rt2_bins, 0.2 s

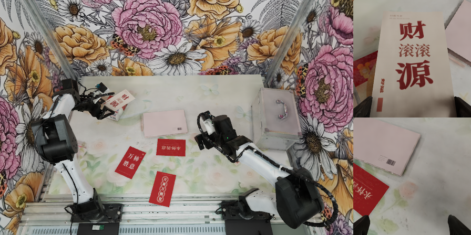R 306 -154 119, 60 34 -73, 47 -88 -3, 95. L 465 310 120, 38 -58 -71, -77 -63 10, 89. Camera -150 -13 966, 54 -1 -84, -2 -100 0

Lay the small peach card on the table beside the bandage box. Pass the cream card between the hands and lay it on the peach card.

0 124 123 124 128 128 110 0 134 148 128 128 128 146 24
